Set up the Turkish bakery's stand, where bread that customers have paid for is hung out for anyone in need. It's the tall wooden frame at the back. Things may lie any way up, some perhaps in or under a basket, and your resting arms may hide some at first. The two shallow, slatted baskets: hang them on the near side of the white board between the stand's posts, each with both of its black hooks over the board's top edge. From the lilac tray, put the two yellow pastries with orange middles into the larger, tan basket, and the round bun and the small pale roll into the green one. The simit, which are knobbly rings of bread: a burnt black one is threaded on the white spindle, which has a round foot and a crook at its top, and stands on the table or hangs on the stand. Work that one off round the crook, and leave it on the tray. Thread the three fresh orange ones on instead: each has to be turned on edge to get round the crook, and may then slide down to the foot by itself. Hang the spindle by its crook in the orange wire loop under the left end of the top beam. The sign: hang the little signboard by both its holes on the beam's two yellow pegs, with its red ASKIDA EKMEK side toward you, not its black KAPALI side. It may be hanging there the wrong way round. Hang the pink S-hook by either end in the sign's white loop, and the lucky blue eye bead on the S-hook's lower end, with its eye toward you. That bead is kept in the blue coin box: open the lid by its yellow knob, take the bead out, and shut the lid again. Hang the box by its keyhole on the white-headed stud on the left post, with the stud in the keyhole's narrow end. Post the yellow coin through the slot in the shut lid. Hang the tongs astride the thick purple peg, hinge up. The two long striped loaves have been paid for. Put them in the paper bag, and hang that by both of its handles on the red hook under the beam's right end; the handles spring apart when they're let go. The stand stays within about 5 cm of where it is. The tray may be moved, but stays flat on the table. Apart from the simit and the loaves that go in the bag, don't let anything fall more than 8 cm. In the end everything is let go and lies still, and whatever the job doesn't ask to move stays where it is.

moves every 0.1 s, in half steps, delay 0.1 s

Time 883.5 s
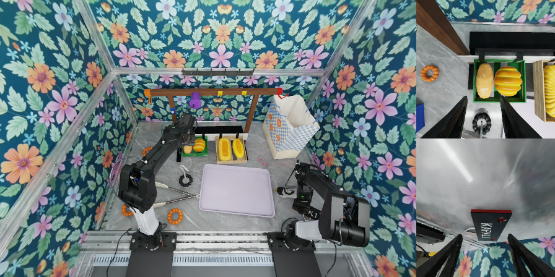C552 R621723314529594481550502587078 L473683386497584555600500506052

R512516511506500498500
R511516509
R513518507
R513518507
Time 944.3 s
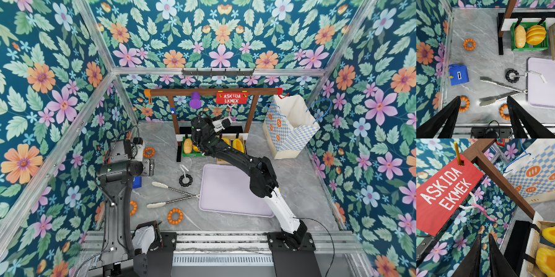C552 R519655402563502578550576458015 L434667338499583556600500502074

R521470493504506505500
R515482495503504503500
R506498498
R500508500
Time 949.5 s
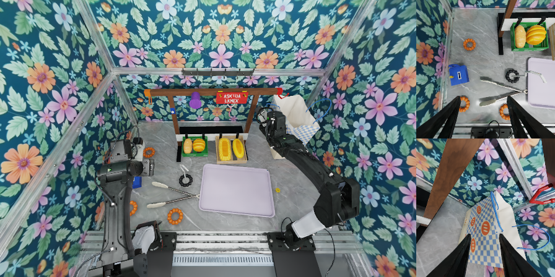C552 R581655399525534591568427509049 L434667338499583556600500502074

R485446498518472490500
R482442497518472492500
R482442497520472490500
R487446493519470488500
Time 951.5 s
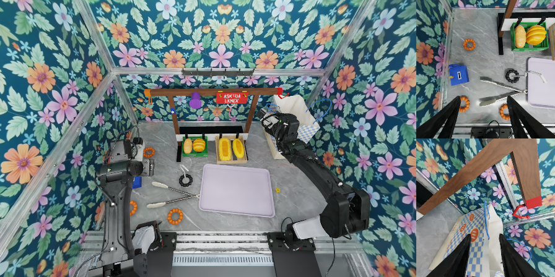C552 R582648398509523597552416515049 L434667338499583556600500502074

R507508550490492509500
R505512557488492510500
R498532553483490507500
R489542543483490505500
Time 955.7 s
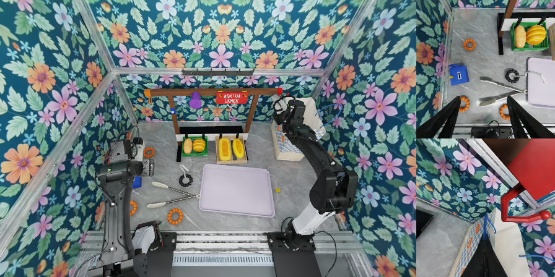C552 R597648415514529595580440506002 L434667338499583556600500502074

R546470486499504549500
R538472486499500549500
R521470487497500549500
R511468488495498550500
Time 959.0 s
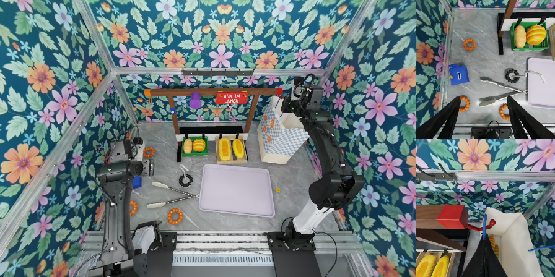C552 R595636412496539592600500505002 L434667338499583556600500502074

R498490488510504499500
R496494489510504499500
R496490489510502499500
R496486487512502498500
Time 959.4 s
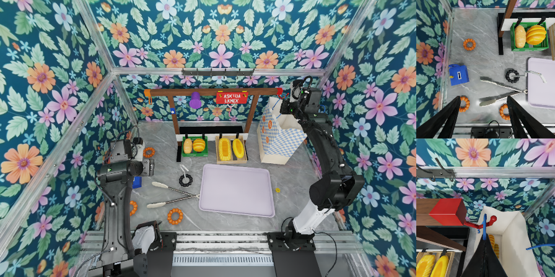C552 R595639412496539592600500504002 L434667338499583556600500502074

R494484487512502498500
R494484487510502499500
R494488489508502500500
R494490489508502500500
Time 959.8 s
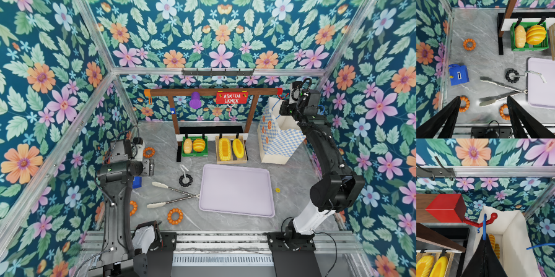C552 R595640412496538592600500504002 L434667338499583556600500502074

R494494487508502498500
R494496487508502498500
R496500487506502498500
R496498489
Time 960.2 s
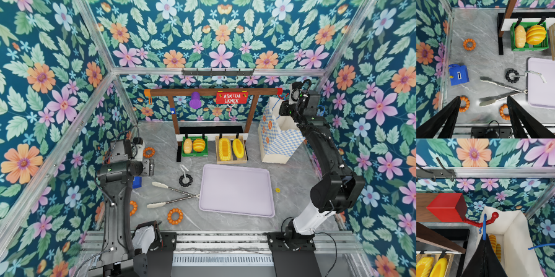C552 R594640412496536593600501504002 L434667338499583556600500502074

R498498488
R498498488
R498498488
R498496488
R498498488
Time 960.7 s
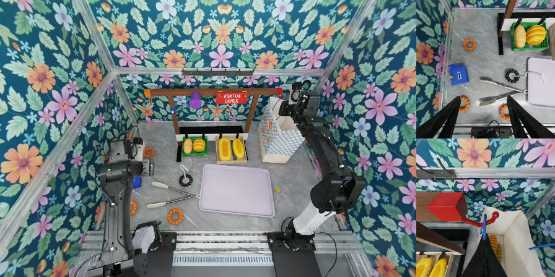C552 R594640412496535593600500504002 L434667338499583556600500502074

R498496488
R500496492
R503496495
R503496497
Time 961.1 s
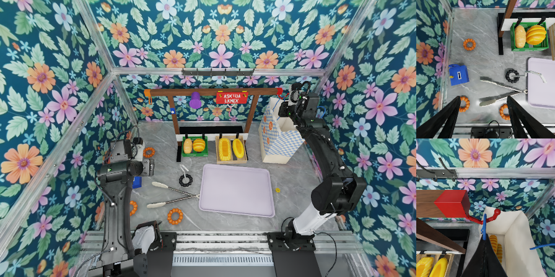C552 R594640411496535594600500504002 L434667338499583556600500502074

R501498497
R501496497
hold
hold
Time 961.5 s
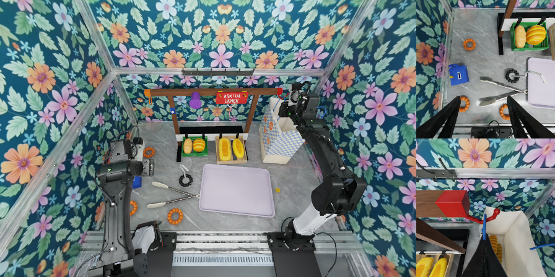C552 R594640411497535594600500503002 L434667338499583556600500502074

hold
hold
R500498500500500500521
R500498500500500500521
R498498501500500500513
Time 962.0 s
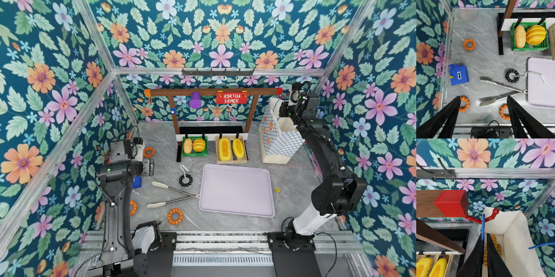C552 R594640411498535594600499502015 L434667338499583556600500502074

R496496501
R496496501
R496496501
R499488475
R500480454
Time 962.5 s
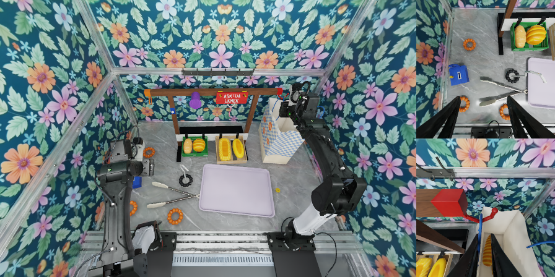C552 R594640411498535594600499502021 L434667338499583556600500502074

R502476441
R503482455
R500494466
R499512475494498502500
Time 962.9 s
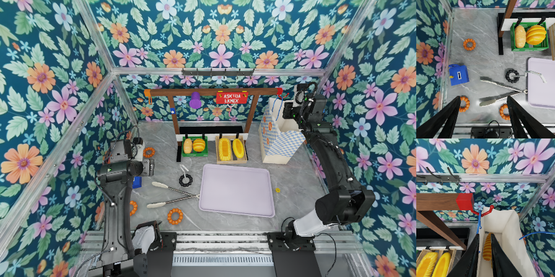C552 R594633402499532595600499502021 L434667338499583556600500502074

R499522477492498500500
R499516477494498502500
R498508480
R498506482
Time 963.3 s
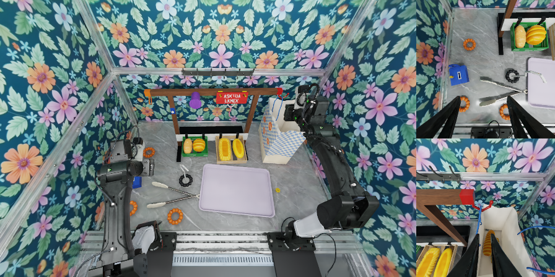C552 R594633398499533594600499502021 L434667338499583556600500502074

R497508484
R498510486
R498512488494496502500
R498514494494496502500
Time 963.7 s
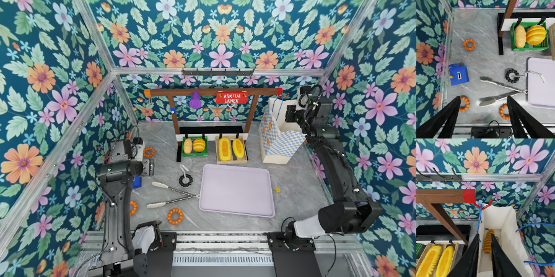C552 R594632395499533594600499502021 L434667338499583556600500502074

R499514498
R501514502
R501512502
R501510502
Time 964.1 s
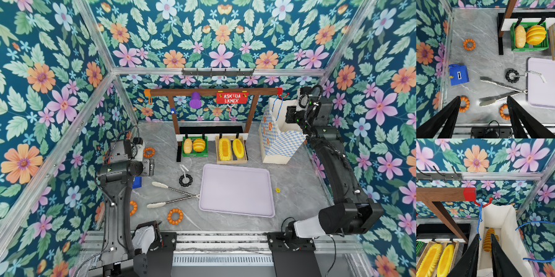C552 R594632394499534594600499502021 L434667338499583556600500502074

R501510502
R501510502
R499510503
R499508503
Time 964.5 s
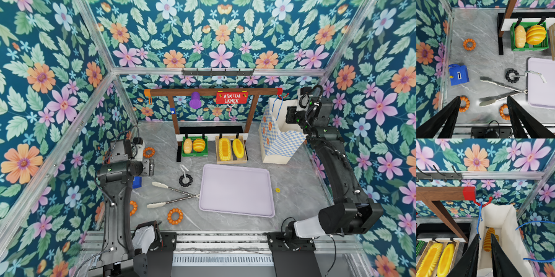C552 R595633394498535594600500503021 L434667338499583556600500502074

R499504503
hold
hold
hold
R530504495500502506529
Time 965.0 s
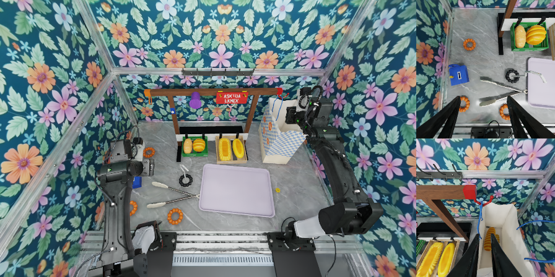C552 R594634394497535594600500503021 L434667338499583556600500502074

R559506488500504515529
R566504483500504519515
R564492478503502524500
R555486476506498525500
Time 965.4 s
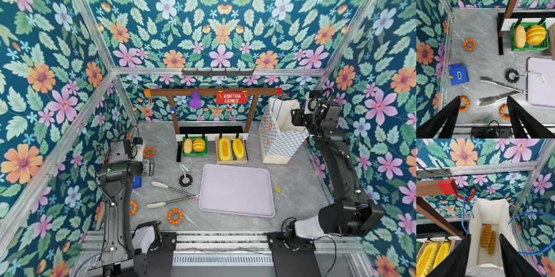C552 R605637393500538593600506498050 L434667338499583556600500502074

R550488478505496523500
R554490479504496526500
R555492481505496528500
R547494483503496524500
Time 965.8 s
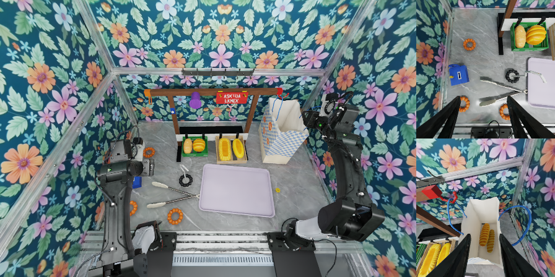C552 R617637389498537593598518495050 L434667338499583556600500502074

R552498484501494525500
R548502487501494525500
R551506488501494525500
R529506497500494519500
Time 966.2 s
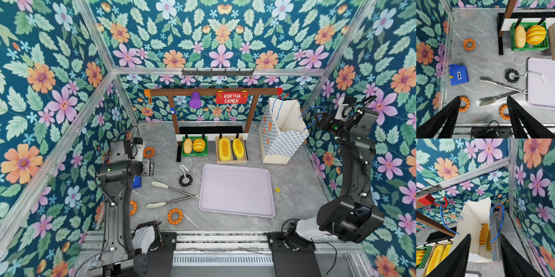C552 R628636385496535594595530493050 L434667338499583556600500502074

R520504502501492516500
R518500503500492515500
R525498500500496513500
R526496502501496510500
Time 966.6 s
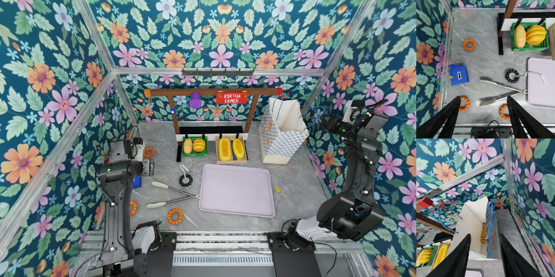C552 R633638383493535594592537493050 L434667338499583556600500502074

R517494501501496510500
R513494502500496508500
R513494502500496508500
R514496504500496508500
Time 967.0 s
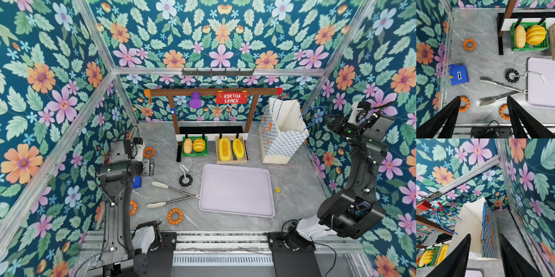C552 R637638382492534594591541493050 L434667338499583556600500502074

R515498502499498509500
R511500503498498507500
R506498505499496504500
R500498506
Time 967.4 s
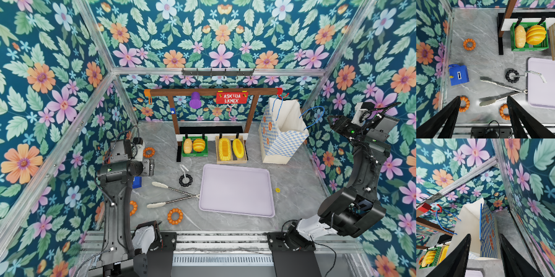C552 R639638382492533594590544493050 L434667338499583556600500502074

R500498506
R500498506
R500498506
R501498504
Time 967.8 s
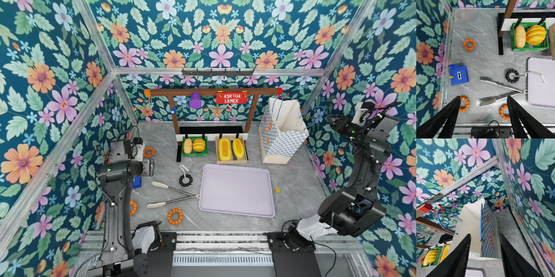C552 R639637382490533594589544494050 L434667338499583556600500502074

R501500502
hold
hold
hold
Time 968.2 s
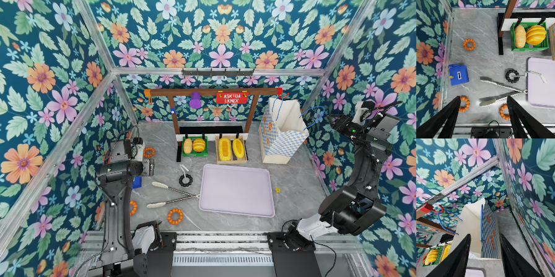C552 R639637382489533594589545494050 L434667338499583556600500502074

hold
hold
R491504524
R482508541
R481510548
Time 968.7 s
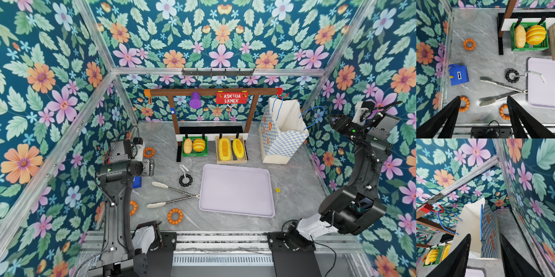C552 R639638383489534593589546494050 L434667338499583556600500502074

R482506550503504497500
R493498544506506494500
R498492540508506493500
R502490533508506493500
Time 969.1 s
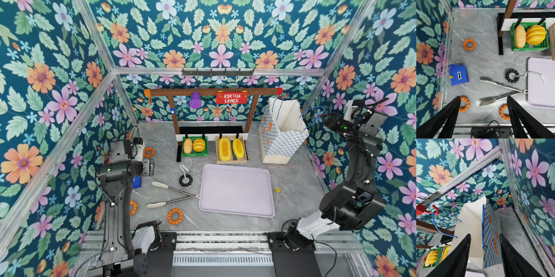C552 R636642389488536593588546494050 L434667338499583556600500502074

R501490529507506496500
R500488527507504496500
R498486528507504496500
R498488528506504494500
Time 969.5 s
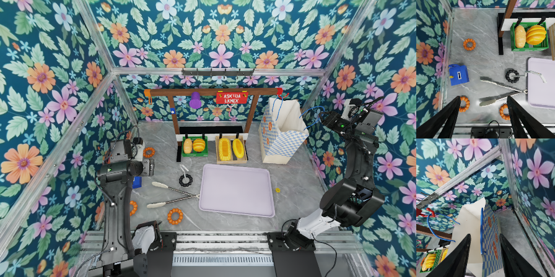C552 R636643393489536593588546493050 L434667338499583556600500502074

R496492528507502496500
R497490524507502496500
R498488520507502496494
R498484515507504496494
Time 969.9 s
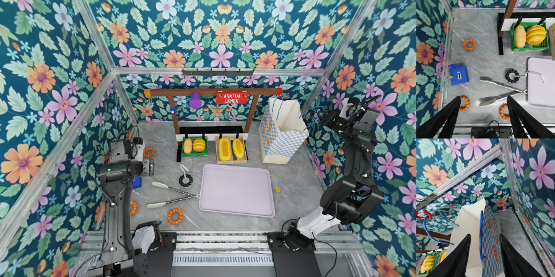C552 R636644395489536593588546493049 L434667338499583556600500502074

R497482511508502493488
R497484511508502493488
R497484511506502494488
R497488509505502496488
